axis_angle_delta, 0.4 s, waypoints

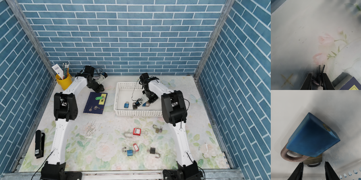R 494 -182 20, 24 -18 -96, 86 50 12, 42. L 597 181 15, 35 -37 -86, -70 -71 1, 20. Camera -130 -51 868, 64 -2 -77, -1 -100 1

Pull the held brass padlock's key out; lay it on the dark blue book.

right gripper: 4.2
left position: -0.2 0.0 0.5; rotation: 0.02 0.03 1.00 0.1; gripper: 0.0
